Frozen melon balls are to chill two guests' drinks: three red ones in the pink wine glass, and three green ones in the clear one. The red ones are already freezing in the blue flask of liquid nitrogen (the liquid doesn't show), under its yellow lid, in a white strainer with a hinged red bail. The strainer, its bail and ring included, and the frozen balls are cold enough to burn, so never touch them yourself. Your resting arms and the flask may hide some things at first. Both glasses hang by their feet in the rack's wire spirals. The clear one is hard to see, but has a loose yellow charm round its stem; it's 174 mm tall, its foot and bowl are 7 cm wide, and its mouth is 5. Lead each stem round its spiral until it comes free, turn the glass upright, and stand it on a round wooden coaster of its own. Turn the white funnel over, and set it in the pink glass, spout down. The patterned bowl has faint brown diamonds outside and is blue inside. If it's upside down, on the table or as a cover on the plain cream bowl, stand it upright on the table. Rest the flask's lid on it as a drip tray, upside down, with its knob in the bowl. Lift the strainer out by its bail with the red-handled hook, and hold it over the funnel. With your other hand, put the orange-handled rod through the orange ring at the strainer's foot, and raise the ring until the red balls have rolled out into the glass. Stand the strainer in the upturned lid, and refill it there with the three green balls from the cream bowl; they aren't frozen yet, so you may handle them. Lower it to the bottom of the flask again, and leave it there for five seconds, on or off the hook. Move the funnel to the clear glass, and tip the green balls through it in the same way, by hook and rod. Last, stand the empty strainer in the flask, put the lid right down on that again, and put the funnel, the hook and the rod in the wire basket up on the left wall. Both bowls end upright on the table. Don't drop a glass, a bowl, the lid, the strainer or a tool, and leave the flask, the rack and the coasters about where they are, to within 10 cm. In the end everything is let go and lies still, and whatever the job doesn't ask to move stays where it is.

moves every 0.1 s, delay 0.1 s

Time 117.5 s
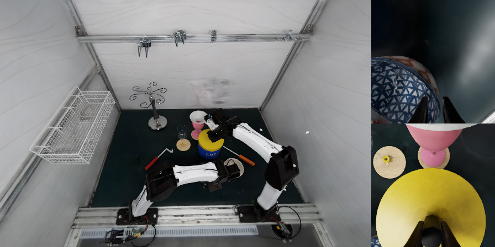C550 R542686382479591537586499552023 L535711325493597522529523407019

R500494499499500500491 L500501498498500500506
R501486499 L500500498499500500506
R502472496 L502482497500500498500
R502459493 L503463495501500496500
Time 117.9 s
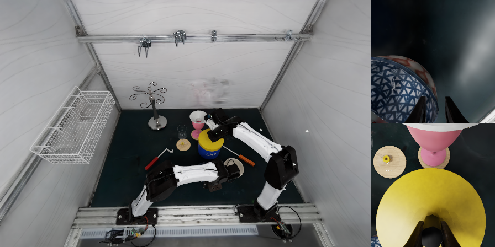C550 R542685382479592535586500552023 L535711324493598520529522407025

R505451483502504505490 L500448488499500494500
R510451473501508510490 L498437480498500492500
R504454477503514520490 L482436468497500490500
R495450487507519529490 L470441460496499488500
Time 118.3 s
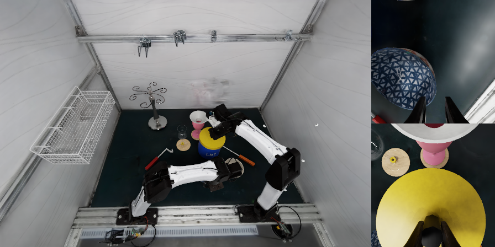C550 R544675378476591535588505548023 L536699320498598519529519406025

R487452496509521535490 L461446456495499486500
R481454502509522539490 L460449456494498483500
R480453503507520541490 L468444468493497476500
R479448503507519543490 L474439479492495470500
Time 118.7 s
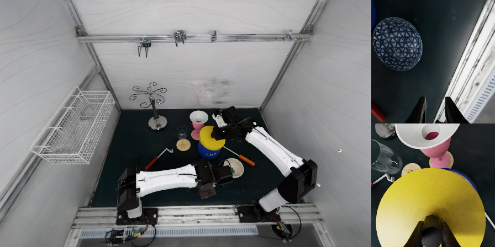C550 R542670375460581543591530530023 L523682307514598514532509406025

R480442500507517544490 L483435494492497465500
R481439497506515545490 L491435505492498463500
R483436493505512546490 L500438517492499461500
R486434490504510547490 L507440522493501461500
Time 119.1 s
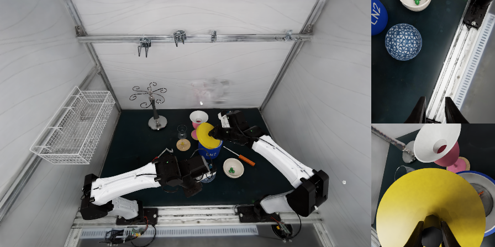C550 R538662373442563551578561514023 L516663308545589509539490408025

R488432484503506547490 L511439525493502459500
R490429479503504548490 L514436525493503458500
R492428472502500549490 L513431524494505455500
R495428466501498549490 L513426523496506454500
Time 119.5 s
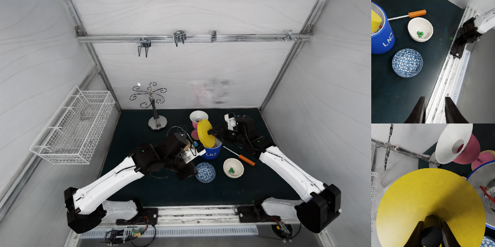C550 R536654368426540554550587504023 L516649319573568506539467414025

R498429459500493548490 L511422522497506453505
R501429453500490547490 L510418521498506452505
R503435452501488541490 L508423516499506456500
R504441454502487536490 L505428512501506461500
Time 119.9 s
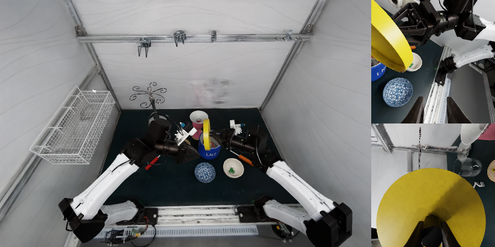C550 R536644357414512549512599497023 L518634330593535505525446419029

R503450467504490526490 L503442503504506472500
R502459478505494517490 L501455497506505481500
R502466487506497511490 L499466493507504488500
R503472490507499508490 L498475493507503491500
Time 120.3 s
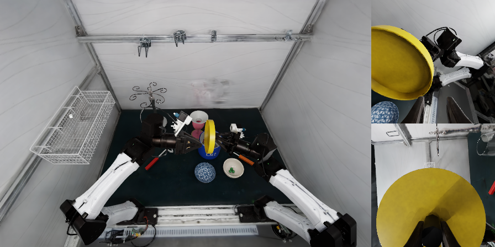C550 R536638351410498543496600494023 L520625332598518502513441420029

R503474490507499507490 L497480494507502493500
R503476491507500506490 L497482495507501494500
R503479492507500505490 L497485496506501495500
R502485495505500503490 L498490498504500497500
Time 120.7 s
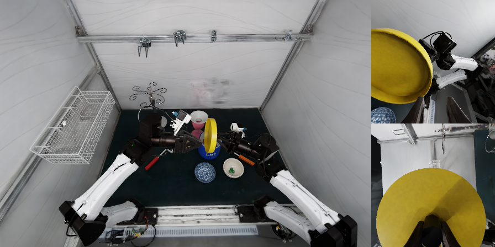C550 R536634349410493542491600497023 L519621331599513501508443419029

R501493499 L499496500
hold
hold
hold
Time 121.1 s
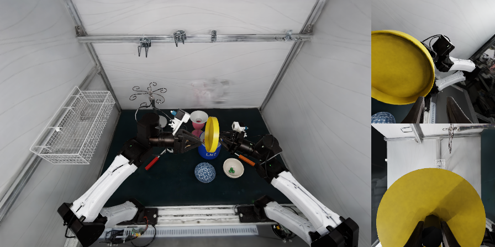C550 R537632349410490542489599500023 L519619331599511501507445417029

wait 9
L510502501
L520503502500500501500
L519503502
L514499502
L505493502
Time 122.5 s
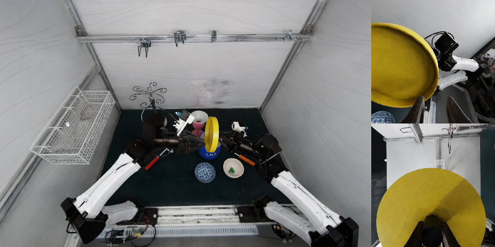C550 R537631349410490542489599500023 L523623332599514501509443418029

L503490499503500498500
L503489498503501498500
L503489498503501498500
L502491498503501498500
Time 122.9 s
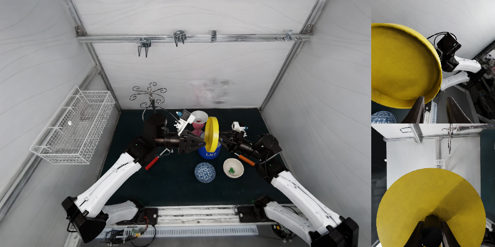C550 R537631349410490542489599500023 L523622332599513502509444418029

L505495499
L508499500
L513500500
L515501501
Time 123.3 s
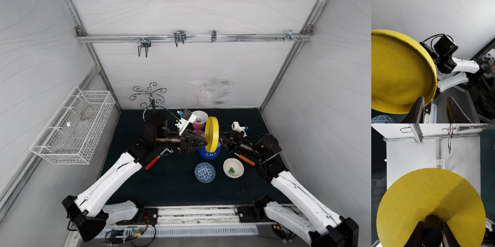C550 R537631349410490542489599500023 L526621331599513501508445417029

L512499502
L510499503
L509498503
L509498501
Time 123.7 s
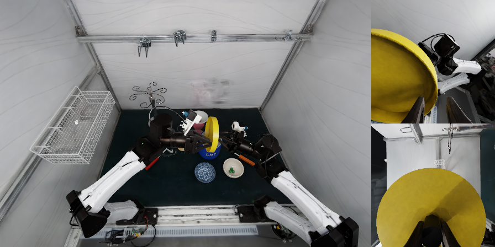C550 R537631349410490542489599500023 L529622331599513501508445417029

L509498501
L509499502
L509499502
L507499502
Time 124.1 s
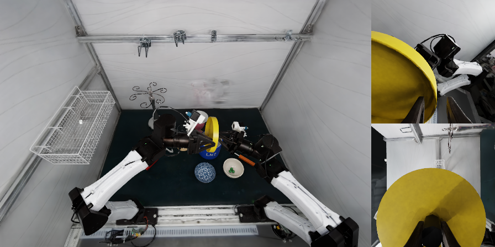C550 R537631349410490542489599500023 L532622331599513501508445417029

L504498502
L502497501
L501497501500500499491
L501498500499500499491
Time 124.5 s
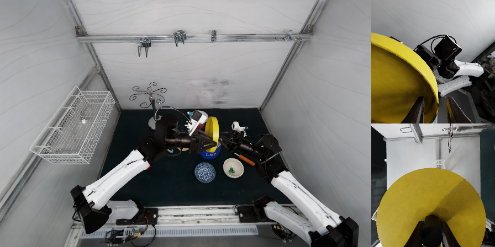C550 R537631349410490542489599500023 L533622332599513502508446417026

L500498501499500499483
L500499500499500500485
L500500500500500500488
L500500500500500500494
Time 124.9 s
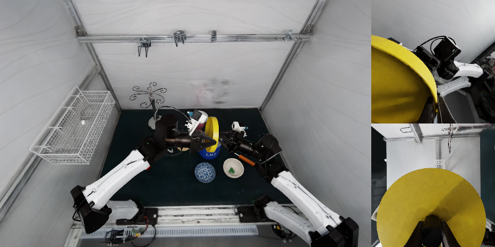C550 R537631349410490542489599500023 L533621332599512502508445417005

hold
hold
hold
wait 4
R500500500500501500521
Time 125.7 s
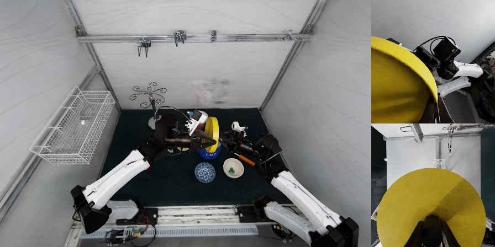C550 R537631348409490541489599500023 L533621332599512502508445417003

R500500500500501500521
R500501500500501500515
R501501501
R501500500
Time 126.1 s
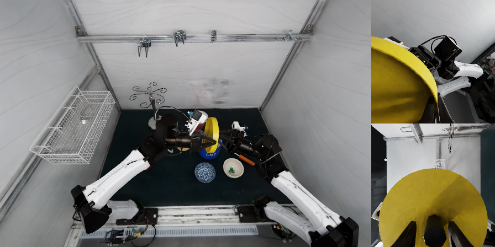C550 R537631349410490542489599501043 L534622332599513502509444417003

hold
R500500500500500500507
R500501500500500500507
hold
hold
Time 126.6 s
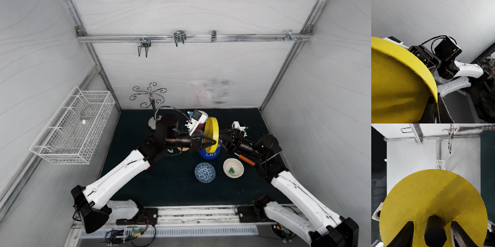C550 R537631349410490542489599501049 L534622332599513502509444417003

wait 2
R508505495498499500500
R517509491497499499500
R529516487498499497500
R537524487498499495500
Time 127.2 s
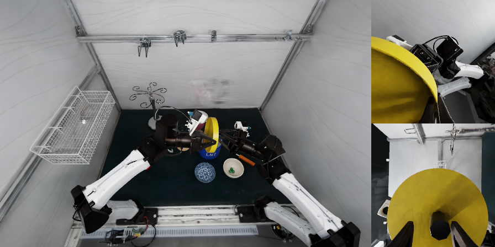C550 R542630347411488545489599505049 L534622332599513502509445417003

R534540502502501487500 L499510499503503505497
R528551516506503479500 L498520498505505511497
R521558526511503473500 L497537494508510520497
R519564533513504470500 L498550490510514527497
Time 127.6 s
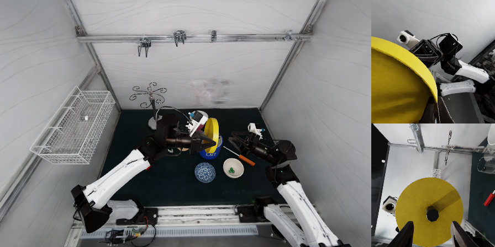C550 R555637351414496552504599515049 L534625331598519499509450414003

R521565532516503468495 L496561487511516532497
R523564529518502467495 L493569485512517535497
R526562524519500465495 L490572483512518537497
R527560521520497465500 L487571483513517537497
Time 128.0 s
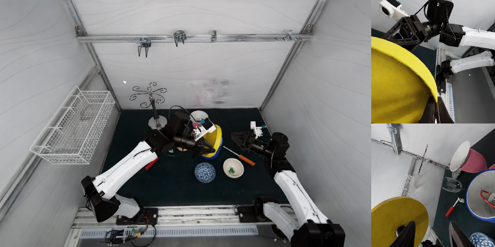C550 R562653362420511558532591526045 L534638330590543491508463408003

R529561517520495464500 L485570484513517537497
R530559514520493464500 L483568485513516538497
R531557508520490464500 L482566487513516538497
R531556504520487465500 L481565489514516538497
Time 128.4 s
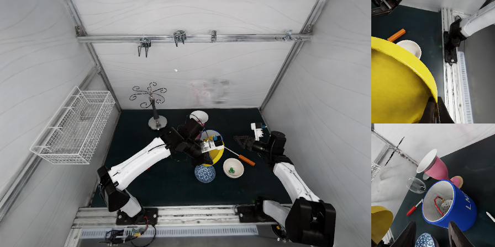C550 R573671370427528562561568541043 L533657325568572485501478402003

R531557499519484466494 L480564490514515538497
R530557494519481466494 L479563491514515538497
R528556487519478468495 L479561492514514538497
R526554482519476470500 L478559494515514538497
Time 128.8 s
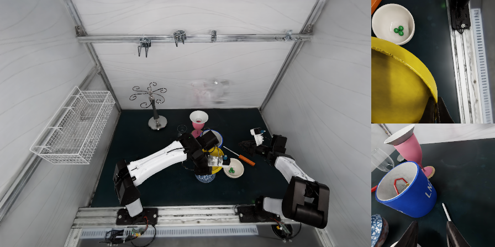C550 R587691372435544561575530559037 L532678321534593488486493401003

R519545480517476476500 L478550496513512534497
R513537479514477481500 L478541498512510530497
R503521483510482490500 L480524502508505521497
R496509487505488497500 L481511503505501515497
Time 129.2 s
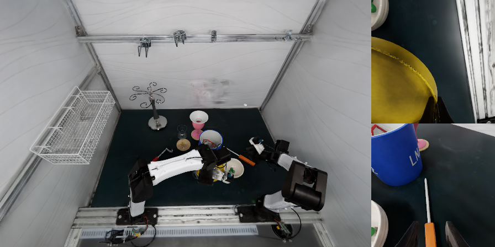C550 R595704368437553557567500574036 L530692319508600498474500403003

R492502490502493502500 L483503502502499510497
R491500492499496505500 L484502500500498509497
R492500492497497507500 L485502498499499508497
R492500492496498507500 L485502498499499508497
